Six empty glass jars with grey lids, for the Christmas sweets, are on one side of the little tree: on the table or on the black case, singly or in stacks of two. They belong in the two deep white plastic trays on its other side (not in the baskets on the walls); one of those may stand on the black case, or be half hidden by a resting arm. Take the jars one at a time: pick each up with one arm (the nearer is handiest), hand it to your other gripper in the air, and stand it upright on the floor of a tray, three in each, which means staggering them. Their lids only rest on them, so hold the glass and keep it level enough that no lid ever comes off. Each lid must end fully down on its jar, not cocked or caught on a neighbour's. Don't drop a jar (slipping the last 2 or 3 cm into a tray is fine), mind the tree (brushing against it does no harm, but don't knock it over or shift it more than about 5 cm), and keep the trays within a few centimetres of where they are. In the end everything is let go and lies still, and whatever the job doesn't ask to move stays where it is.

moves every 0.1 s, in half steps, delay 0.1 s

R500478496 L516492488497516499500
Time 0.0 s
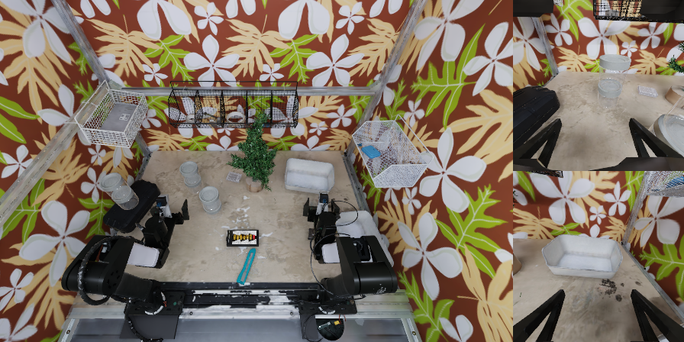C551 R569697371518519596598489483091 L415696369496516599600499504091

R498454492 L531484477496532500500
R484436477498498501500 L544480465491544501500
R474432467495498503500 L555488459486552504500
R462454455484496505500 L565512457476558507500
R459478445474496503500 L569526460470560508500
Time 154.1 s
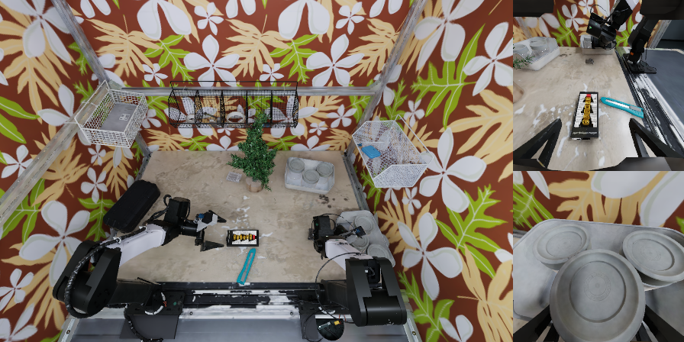C551 R599713331584550522525500403077 L471695333593536500500498400091

R508494490494502494490
R508494490494502494514
R506494490494502494513
R506494490494502494510
R506494490494502494500
R507494489494504494500
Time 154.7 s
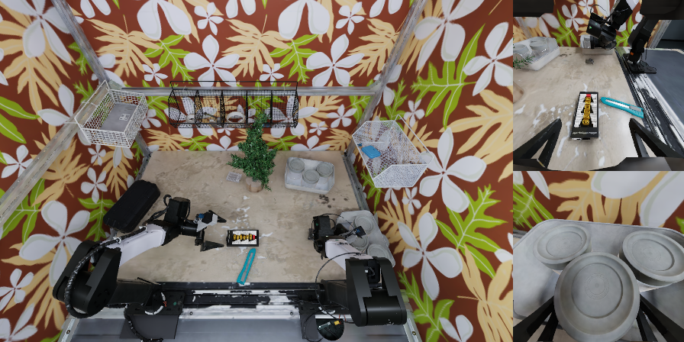C551 R599713331584550522525500403089 L471695333593536500500498400091

R507494489494504494500
R492482486494502494500
R475470485497502495500
R460450484497502495500
R456436480499504494500
R463424473498502492500
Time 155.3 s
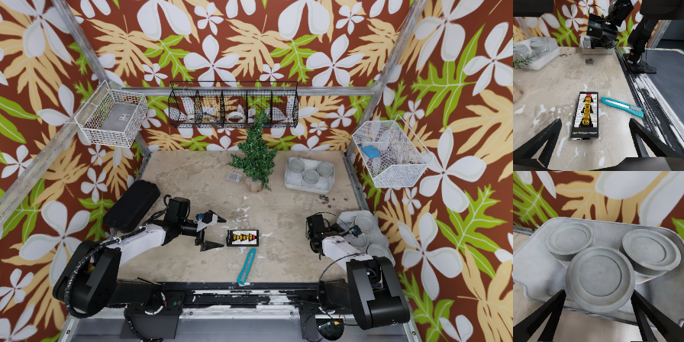C551 R594710331583551523527500404089 L471695333593536500500498400091

R472420463497498490500
R483414463494486490500
R489406469496474489500
R489408477494466490500
R484414481490462487500
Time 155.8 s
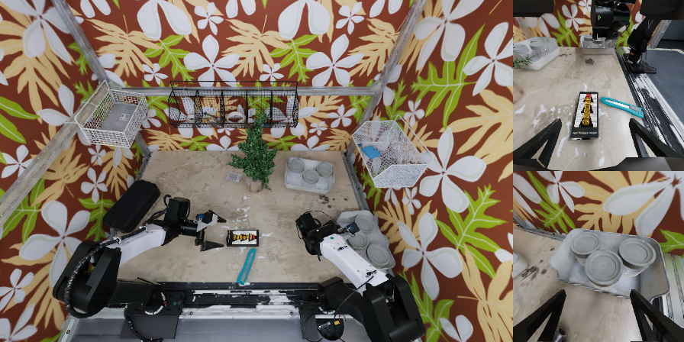C551 R586696328579551533536505407089 L471695333593536500500498400091

R485426486486466485500
R488436488486468485500
R498456489489480485500
R504470491490488487500
R506480494491494489500
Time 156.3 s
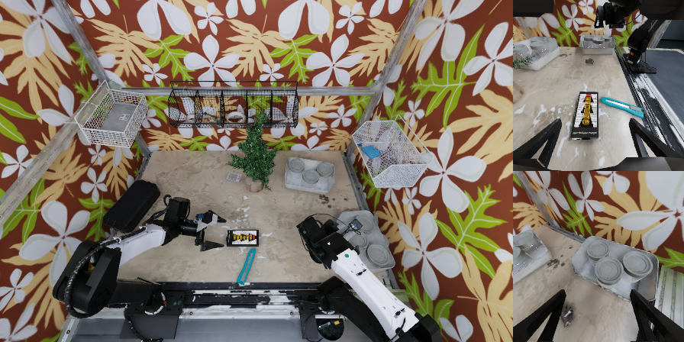C551 R582685327572550548553504416089 L471695333593536500500498400091

R503482498495496491500
R503482501498498492500
R503482501499498494500
R503482501500498493500
R503482501501498495500
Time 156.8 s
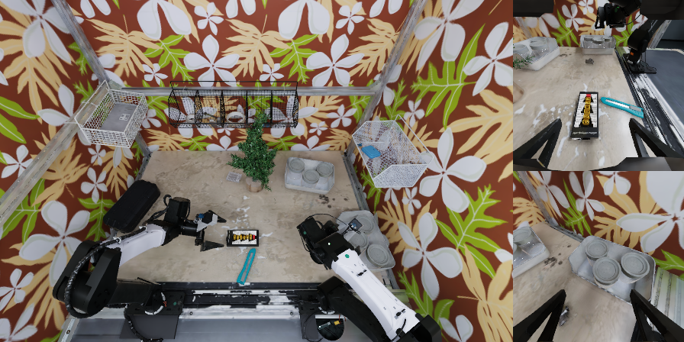C551 R582685326572550547555501416089 L471695333593536500500498400091

R503482501
R503482501501498495500
R503482501501498495500
R503482501
R503482501
R503486501
R502492499
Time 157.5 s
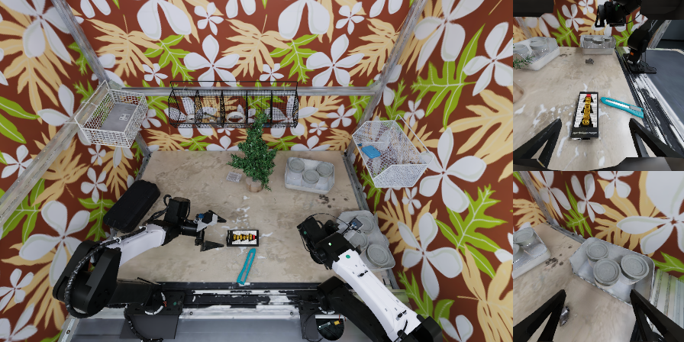C551 R582683326572549548555500417089 L471695333593536500500498400091

R502496499
hold
R502496499
R502496499
hold
hold
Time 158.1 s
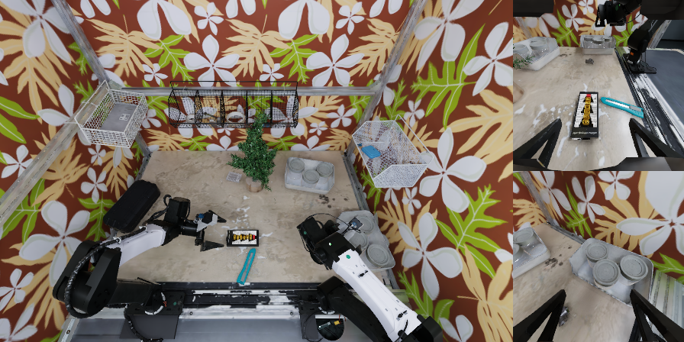C551 R583683326573549548556499417089 L471695333593536500500498400091

hold
hold
hold
hold
hold
hold
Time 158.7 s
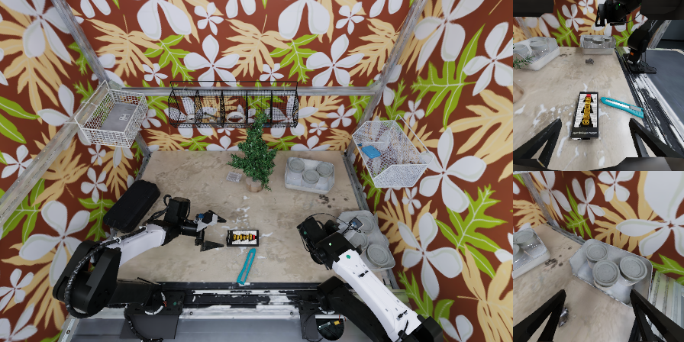C551 R583683326573548548556499417089 L471695333593536500500498400091

hold
hold
hold
hold
hold
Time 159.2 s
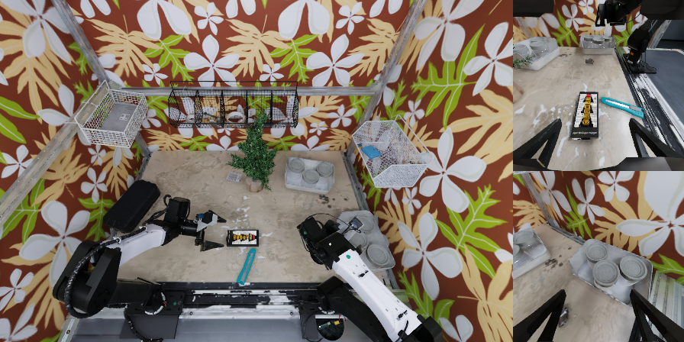C551 R583683326573548548556499417089 L471695333593536500500498400091

hold
hold
hold
hold
hold
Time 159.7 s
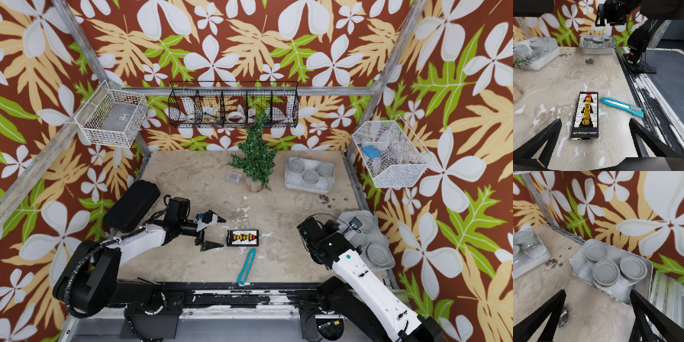C551 R583683326573548548555499417089 L471695333593536500500498400091

done
